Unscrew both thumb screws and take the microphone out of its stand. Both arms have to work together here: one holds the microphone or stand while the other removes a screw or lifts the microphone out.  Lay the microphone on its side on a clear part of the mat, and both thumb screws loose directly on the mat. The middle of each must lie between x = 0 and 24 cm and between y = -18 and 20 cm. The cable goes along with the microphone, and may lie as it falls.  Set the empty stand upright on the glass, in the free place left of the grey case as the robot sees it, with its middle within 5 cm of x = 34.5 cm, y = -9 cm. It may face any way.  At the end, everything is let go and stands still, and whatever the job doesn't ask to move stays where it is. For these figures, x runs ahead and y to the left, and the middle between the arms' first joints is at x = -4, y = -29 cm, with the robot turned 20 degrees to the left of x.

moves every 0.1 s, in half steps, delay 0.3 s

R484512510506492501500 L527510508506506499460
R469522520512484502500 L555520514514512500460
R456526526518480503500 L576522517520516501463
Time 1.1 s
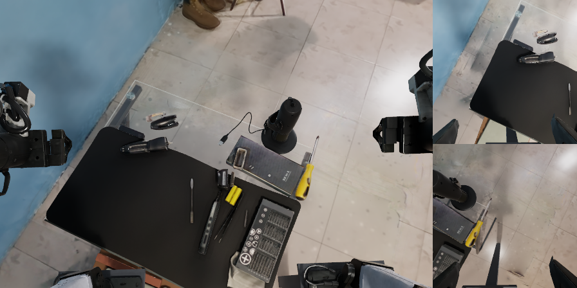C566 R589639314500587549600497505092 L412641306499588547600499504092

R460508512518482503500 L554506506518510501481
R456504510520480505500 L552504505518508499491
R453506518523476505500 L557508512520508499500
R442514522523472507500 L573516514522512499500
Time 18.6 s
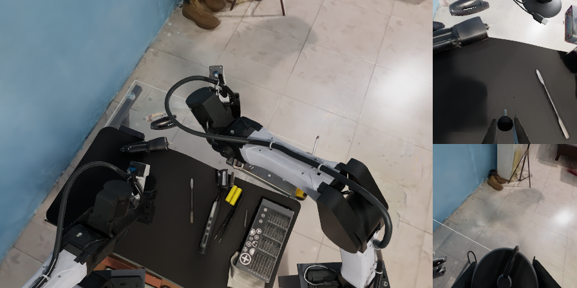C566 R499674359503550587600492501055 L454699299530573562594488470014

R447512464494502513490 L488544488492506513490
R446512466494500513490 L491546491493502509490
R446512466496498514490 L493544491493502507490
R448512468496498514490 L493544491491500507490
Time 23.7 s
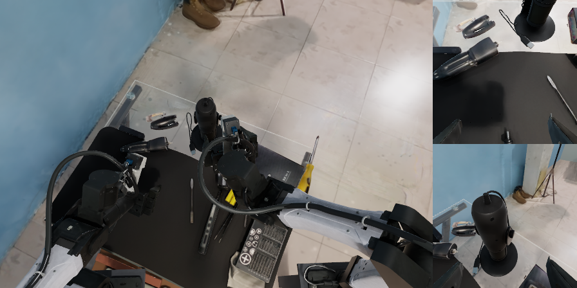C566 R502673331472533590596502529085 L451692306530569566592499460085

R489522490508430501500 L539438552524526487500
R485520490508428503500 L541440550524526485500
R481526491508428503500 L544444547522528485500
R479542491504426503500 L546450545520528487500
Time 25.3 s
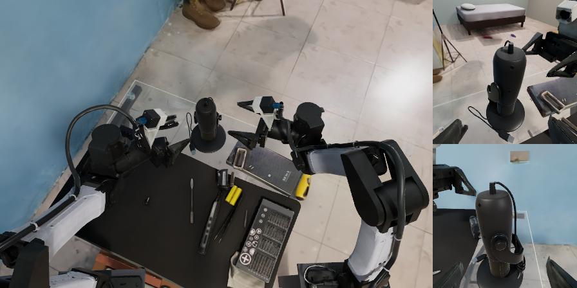C566 R508681344405507532532500595085 L473674333572529563567497426085

R498516500495472505500 L513472520507510491500
R500516500495472505500 L513472520505510493500
R500516498495476503500 L510474518505508493500
R501518494494480501500 L506474515505506495500
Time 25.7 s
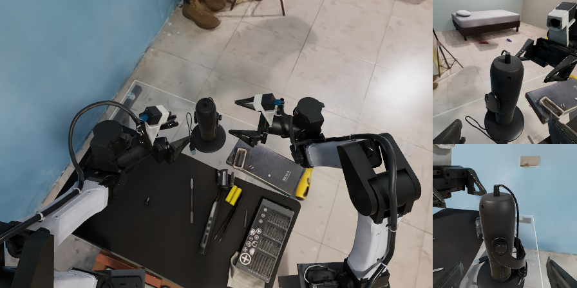C566 R508681346403503522522499597085 L475673335575524561563498423085

R499516494494486501500 L503478510503504494500
R499514494494488501500 L501478510
R501516496494490501500 L501478510
R501518496494490499500 L498480512
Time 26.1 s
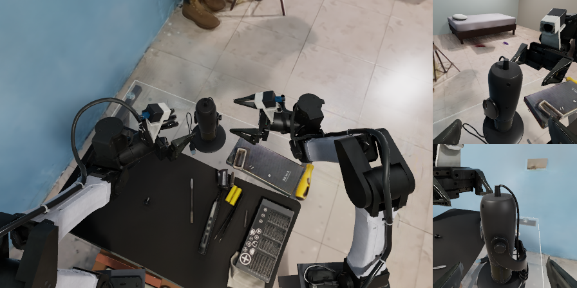C566 R508681346401501516516499599085 L477672336578522559561498421085

R501514496494492499500 L499484508
R500506498498494500500 L499492504
L502496502
R500504500 L502496502
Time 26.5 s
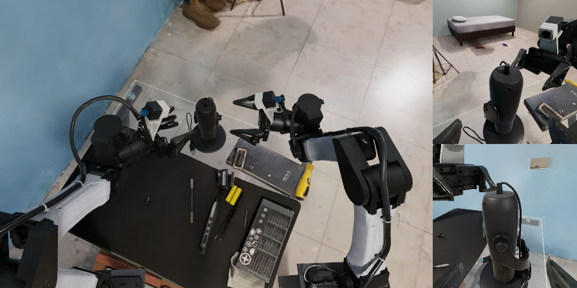C566 R508682346401501513513501599085 L477670337578521559560498420085

hold
hold
hold
hold
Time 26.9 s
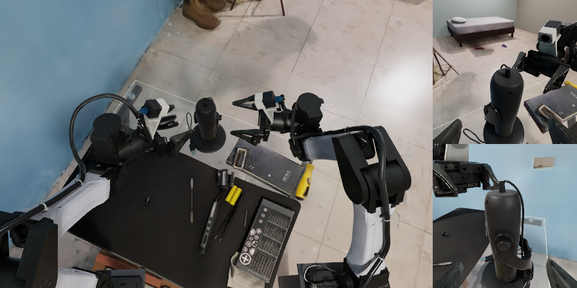C566 R507682345401501511511501599085 L477669338579520558560497420085

R490502501500500500460 L521504511
R480504499500500502460 L541510524
R480506499455500506470 L546514529
R486504500408500509488 L549516527498496502500
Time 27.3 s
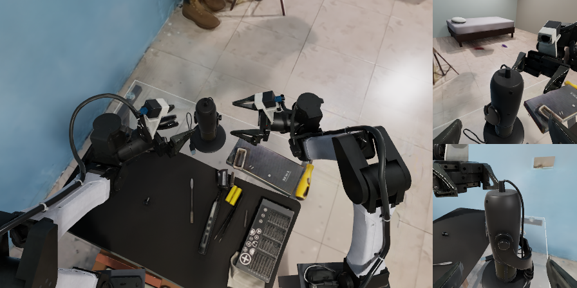C566 R507682346401501511511502599075 L477669338579520558560497420085

R486496498373500514494 L539512526500494502500
R486494496356500516500 L533508527500494502500
R486496496346500516500 L531510525500494502500
R486498496342500516500 L531510525500494502500
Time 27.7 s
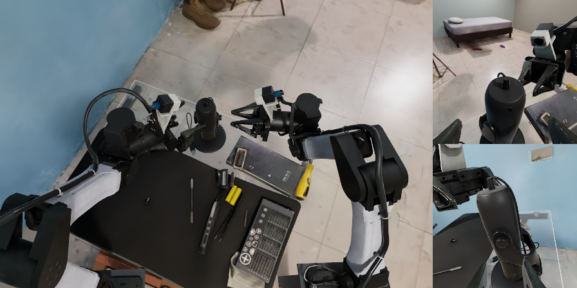C566 R507684346401501511510527596035 L484671342580520557558497419085

R488498496340500515500 L533510523
R488498496340500515500 L531510523
R488498496340500517500 L522506515
R488498496338500517500 L513506508
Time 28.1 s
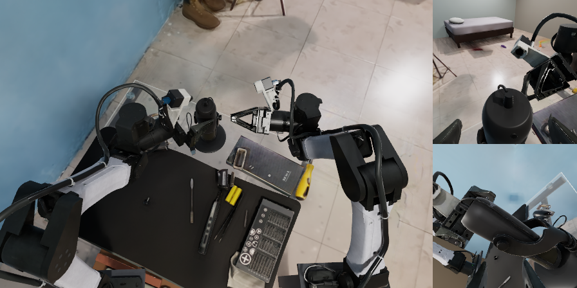C566 R507683346401501510506585552034 L489672346579520557559498419085

R478500497383500512500 L508504503
R470500498430500506500 L508504501
R464500497467500503500 L508504501
R472498500488502502500 L508504499
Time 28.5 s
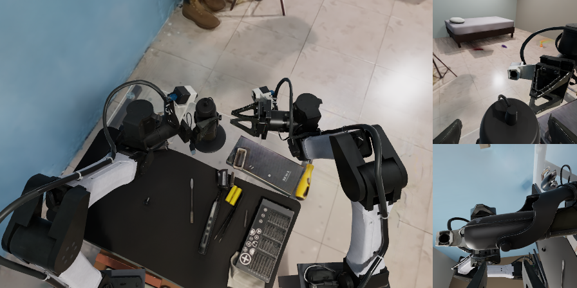C566 R507683347400501510499599485034 L491673349579520558560498420085

R475498503494504501500 L506504499
R475498503
R471496502
R469498502
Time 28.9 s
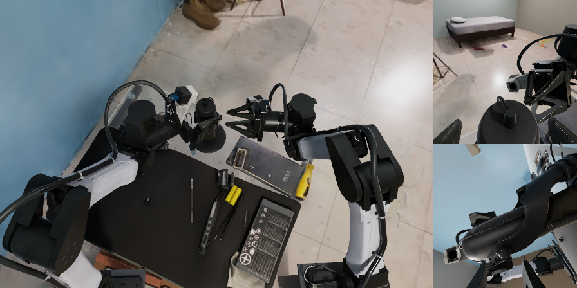C566 R504684346400501509497590456034 L492673349578520559560498420085

R475498503
R482500501
R486500502
R488500500
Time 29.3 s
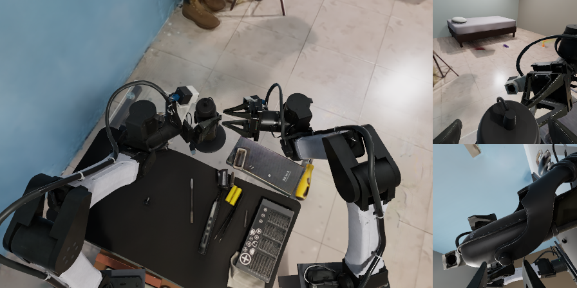C566 R501684347400501509497589455034 L492673349578521559561498421085

R488498498
R488498498
R490498499
R494498499
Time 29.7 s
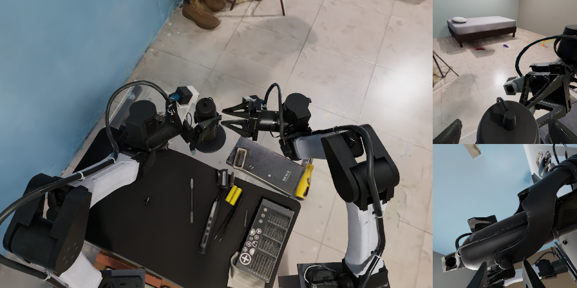C566 R501684347400501510497589455034 L492673349578520559561498421085

hold
hold
hold
hold
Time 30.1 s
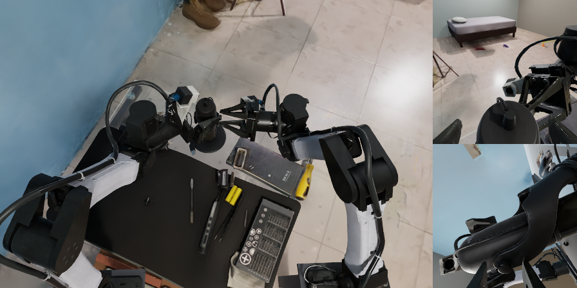C566 R499684347401501510496589455034 L492673349578520559561498421085

R500498500502498500465 L498502500498500500460
R500498500502498500465 L498502500498500500460
R500498500504498501486 L500502500500500500460
R500498498502498500486 L498502502500500500460
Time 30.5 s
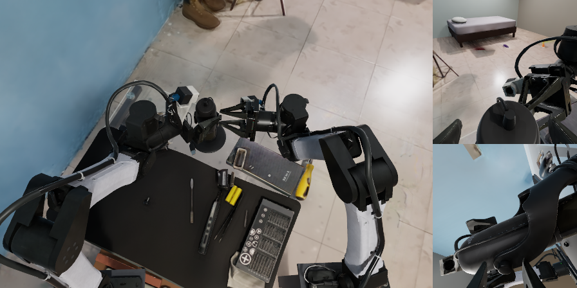C566 R499684347401501511496589455024 L492673349578520559561498421075

R500498498502498500486 L498502502500500500460
L498502502498500500460
R500498500547500497490
R502498500594500491490
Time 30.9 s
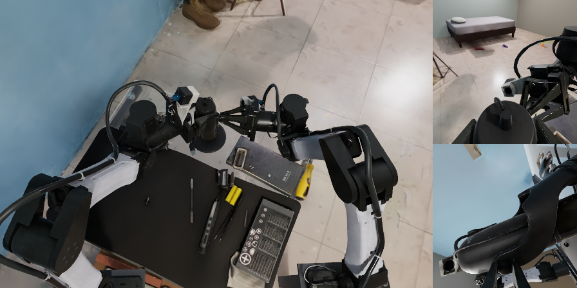C566 R499684347401501511496589455015 L492673349578520559560498420055

R502498500631500488490
R502498500650500485490
R502500500658500484490
R504500499664500485490
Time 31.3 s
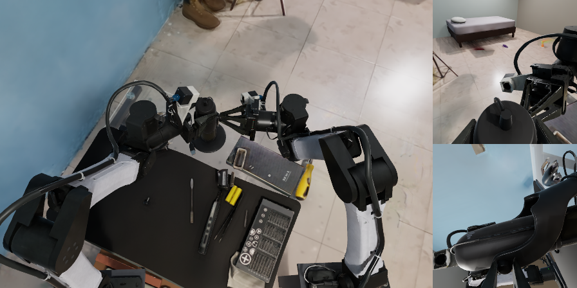C566 R499684347401501511499597477015 L492673349578520559560498420055

R504500499666502483490
R504502499666502483490
R504502499666502483490
R504502499666502483490
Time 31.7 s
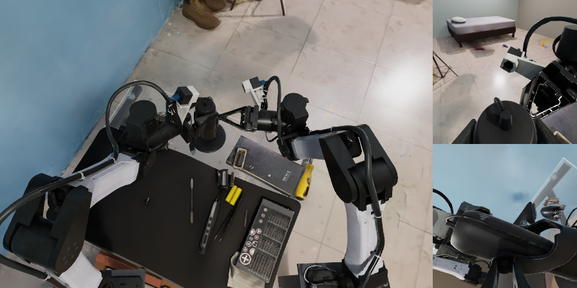C566 R499683347401501511506587549015 L492673349578520559561498420055

R504502499666502483490
R503502496666502483490
R504504499664502483490
R504504499664502483490
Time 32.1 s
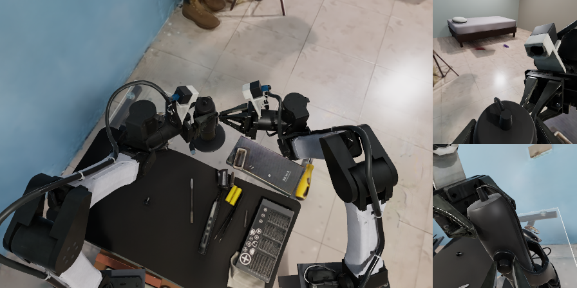C566 R499683347401500511510524597015 L492673349578520560561498421055

R504502499664504483490
R506502499662504483490
R508502499662504485490
R508502499662504485490
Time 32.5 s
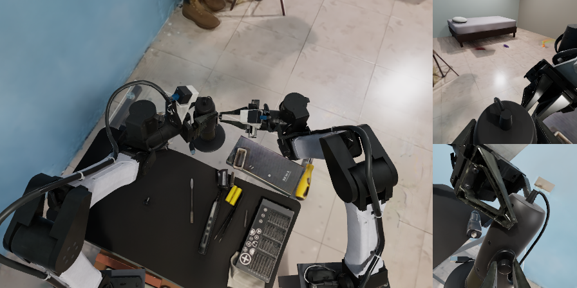C566 R499683346400499510508446584015 L492673349578520560561498421055

R508502497662504485490 L503500496
R510502497664504485490 L505500495
R519500497617504488490 L505500495
R525500495572504492490 L505500495
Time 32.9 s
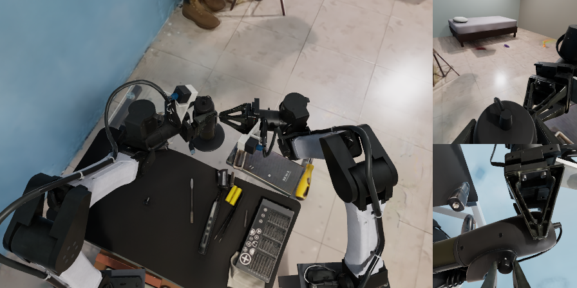C566 R499683346400499509502402520015 L491673350577521560562498421055

R527500492535502495490 L505500495
R527498492516502498490 L505500497
R531498492506502499490 L503500496
R535498493
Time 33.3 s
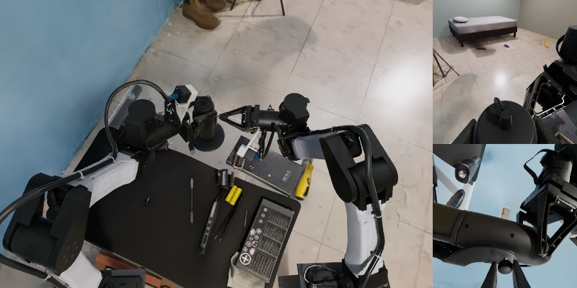C566 R500684346400500509497407464015 L491673350577521560562498421055

R539498494
R543498494496504499490
R539498495494506499490
R525496492494502499490
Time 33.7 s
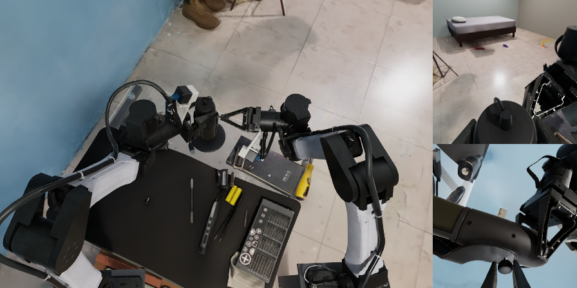C566 R501684346400499508497410457015 L492673349578521559561498421055

R514490488
R512488488
R514488490
R514488490
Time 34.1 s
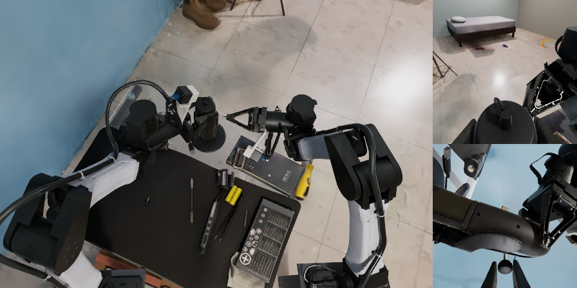C566 R504685347400500510496409458015 L492673349578521559561498420055

R511486492
R507486495
R503492496
hold
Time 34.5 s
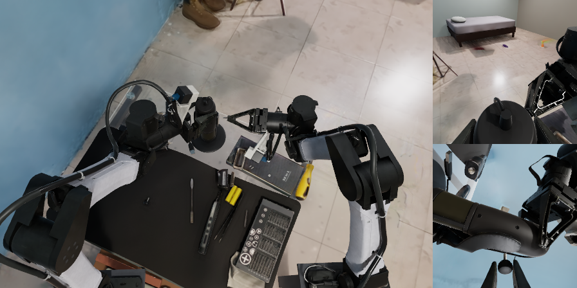C566 R505685346400500510496409459015 L492673349578521559561498420055

hold
hold
hold
hold
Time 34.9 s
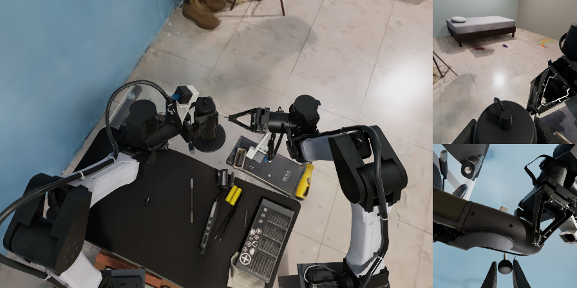C566 R506684345400500509496409459015 L492673349578521559561498420055

R502502500451500505490
R502502500404500508490
R504502501367500513490
R502500500348500515490
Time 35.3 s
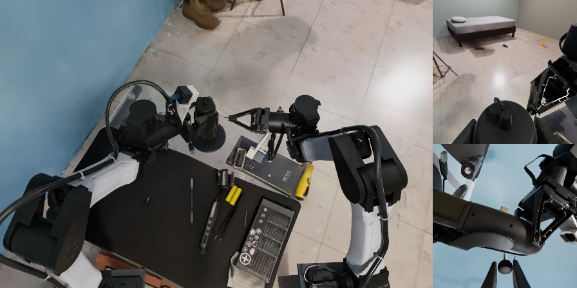C566 R506684345400500509497408461015 L492673349578521559561498420055

R502498500340498515490
R502498500336498517490
R512498473368506505490
R522500445400512492490
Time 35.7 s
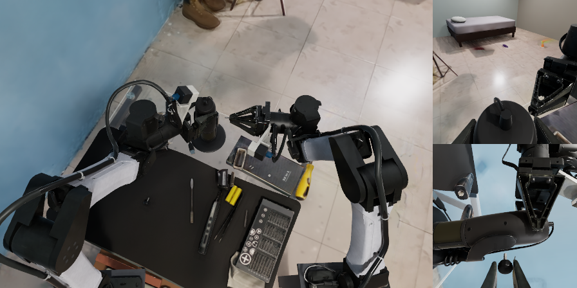C566 R506684345401500510502402520015 L492673349578521559561498420055

R518488456451512493490
R512482461477516491490
R511506453470520484490
R495520439465522477490
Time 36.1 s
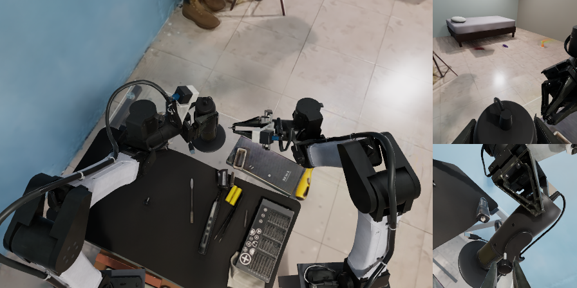C566 R509685338401507510504438579015 L492673349578521559561498420055

R474512440473524478490
R452518443477524478490
R447532448471528478490
R460532470477526480490
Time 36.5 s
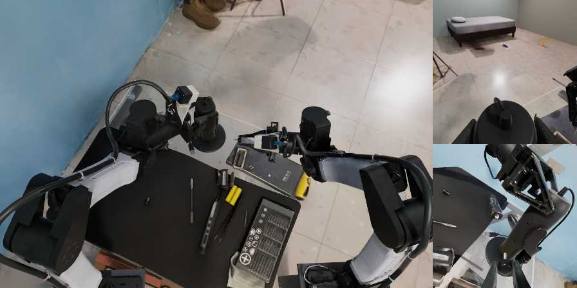C566 R511684328403519517507455589015 L492673349578521559561498420055

R459532474476528482490
R454534471474530482490
R454532467476526484490
R452532471476528484490
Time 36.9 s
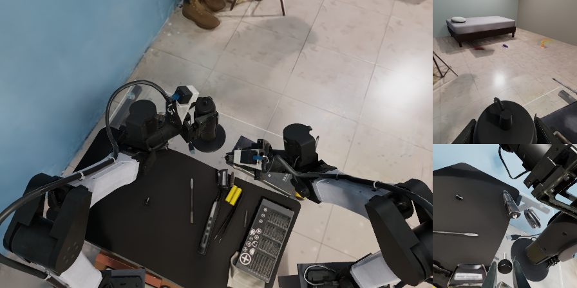C566 R503687318408532521510466594015 L492673349578521559561498420055

R448534470476532482490
R446532470476530484490
R443526474478532487490
R438522481480534487490
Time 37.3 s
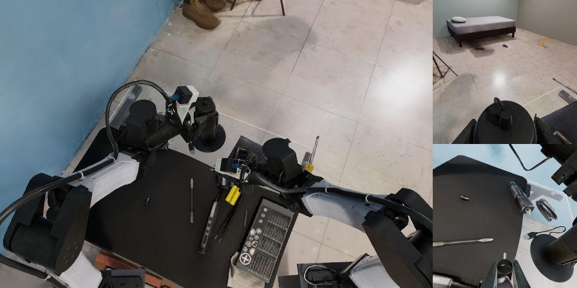C566 R495692310413543525516478596015 L492673349578520559561498420055

R436518485481532489490
R433528486481532489490
R434540484480532487490
R441538488484528488490
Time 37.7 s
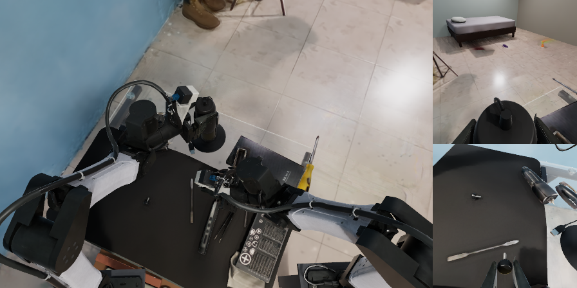C566 R486697301420554527525489596015 L492673349578520559561498420055

R446536496487526492490
R449534503491522495490
R453538501493518493490
R464532499495512493490
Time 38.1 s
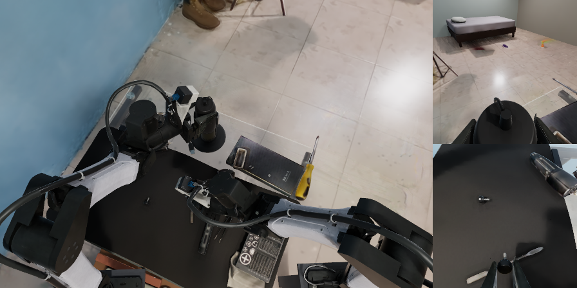C566 R478701296427562529535497594015 L492673349578520559561498420055

R467530503499508496490
R471526508502506498490
R471528508
R469524508
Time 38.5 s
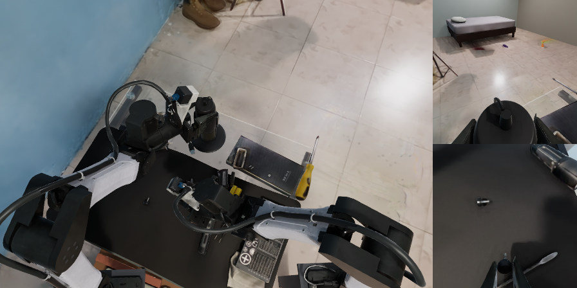C566 R473706295431565531542501591015 L492673349578520559561498420055

R469522508504500499490
R469520506
R469522506
R471516504
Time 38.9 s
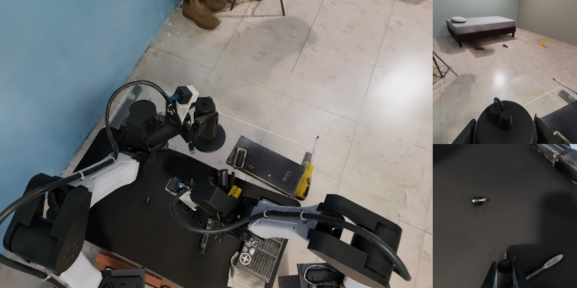C566 R472709296433566532544501590015 L492673349578520559561498420055

R473514502
R475508503
R475508503
R475508503
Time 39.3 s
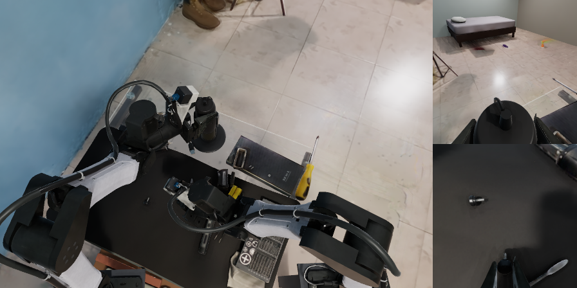C566 R471711296433567532544501590015 L492673349578520559561498420055

R477508503
R484508502
R492504503
R495502503
hold
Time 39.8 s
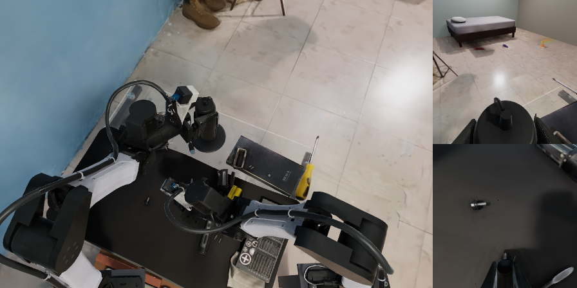C566 R469712296433566533544500590015 L492673349578520559561498420055

hold
hold
hold
hold
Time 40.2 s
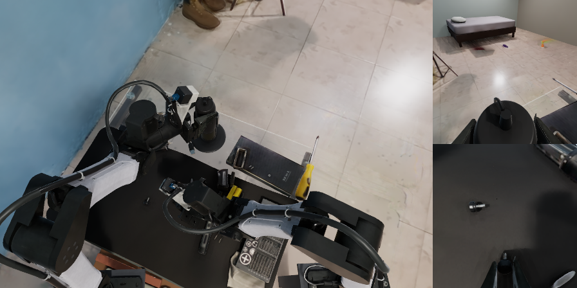C566 R468712297433566533544499590015 L492673349578520559561498420055

R500500498500498500540
R500500498500498500540
R500500498500500500533
R500500498500500500507
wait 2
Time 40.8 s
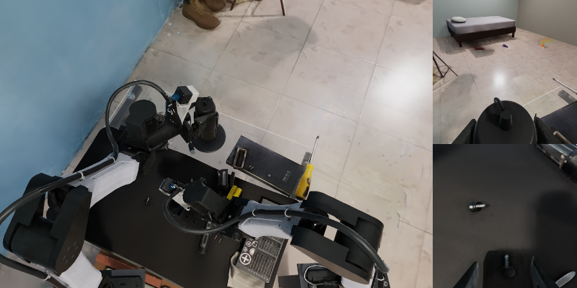C566 R468712297433566533544499590054 L492673349578520559561498420055

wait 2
R526468490501500506500
R552436477505500511500
R579418495509496520500
R585402526512492530500
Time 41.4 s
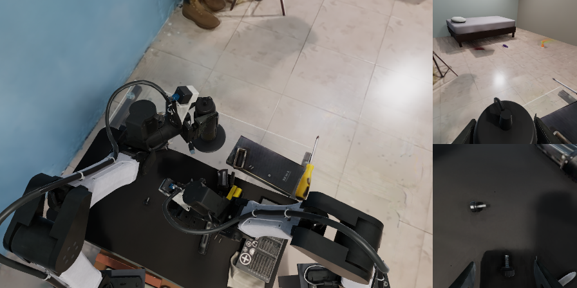C566 R468712296433566533544499590059 L492673349578520559561498420055

R582430548510488526500
R577462552507484519500
R565474542506478517500
R559476539506474517500
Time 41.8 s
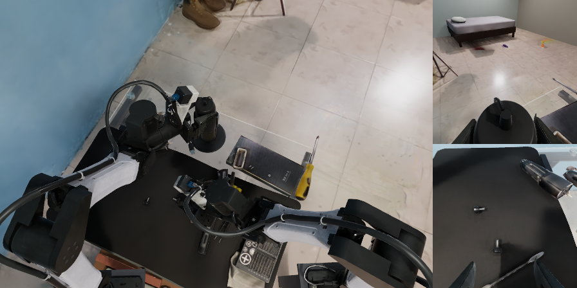C566 R478700299425555537544499590059 L492673349578520559561498420055

R557472540505474519500
R553472538507472521500
R536486513502476514500
R534496515500476512500
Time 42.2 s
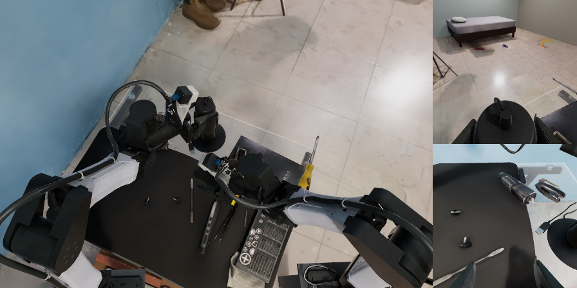C566 R488695311419546537541499591059 L492673349578520559561498420055

R538500528500476514500
R547492549501478518500
R532486533502480516500
R526478530502478516500
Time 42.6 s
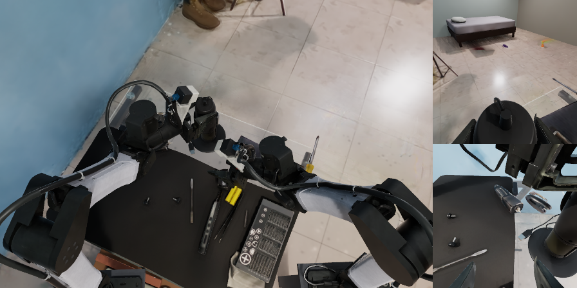C566 R495692319413537532534499594059 L492673349578520559561498420055

R531478539503476519500
R541478554503478521500
R542480559503476523500
R534478555503474525500
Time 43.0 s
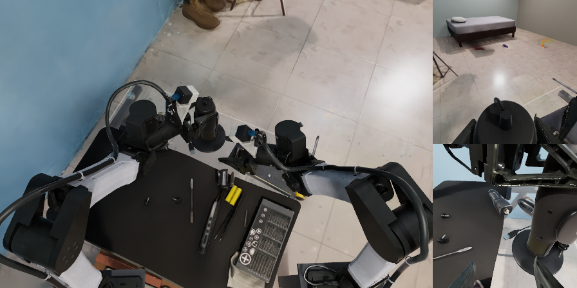C566 R501690328408530527529501596059 L492673349578520559561498420055

R526480542501476522500
R500488526497478518500
R478492515492480513500
R470496512490484511500
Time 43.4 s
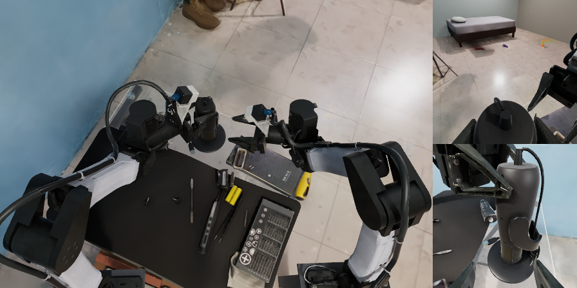C566 R507687341404518522522498598059 L492673349578520559561498420055

R469498504491488507500
R470500496489490505500
R473502494492492503500
R478502497492494503500
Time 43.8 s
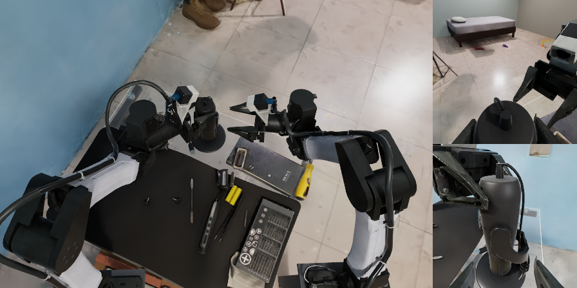C566 R505686347402511516516497599059 L492673349578520559561498420055

R482504499493496503500
R484506500493496503500
R484506502492498501500
R484506502492498501500
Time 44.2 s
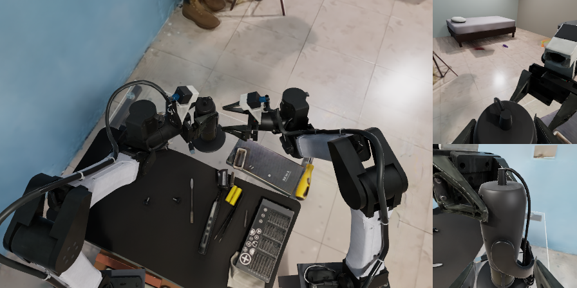C566 R500685347401509513513498599059 L492673349578520559561498420055

R490504501492500501500
R496508501492500499500
R500508502492500499500
R500508502494500499500
